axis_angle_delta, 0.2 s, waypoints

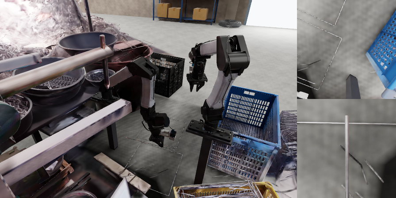R 6 66 206, -4 37 -93, 99 12 1, 3. L -197 164 507, -16 -10 -98, -50 87 -1, 31. Camera 744 374 1013, -75 -40 -52, -47 88 0

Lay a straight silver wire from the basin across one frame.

right position: -0.5 0.1 -0.5; rotation: -0.65 0.09 -0.76 1.0; gripper: 0.0
left position: 0.0 0.0 0.0; rotation: 0.68 -0.72 0.13 0.1
